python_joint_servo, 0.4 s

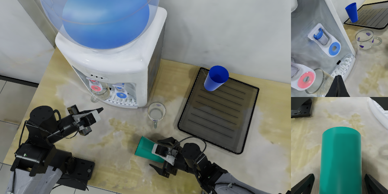R joints 55 82 13 32 -22 -16, 120 -16 34, 10 83 -55, 99 -14 -2, 91. L joints -1 19 18 -24 36 45, 207 213 167, 72 -60 -36, -69 -56 -45, 0. Camera 58 14 806, 34 8 -94, 22 -97 0
right.servo_j([0.963, 1.424, 0.229, 0.560, -0.388, -0.271])
right.gripper.move(0.091)
left.servo_j([-0.024, 0.340, 0.320, -0.427, 0.630, 0.780])
left.gripper.move(0.000)

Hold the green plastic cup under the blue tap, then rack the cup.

right.servo_j([0.882, 1.096, 0.209, 0.215, -0.438, -0.323])
right.gripper.move(0.092)
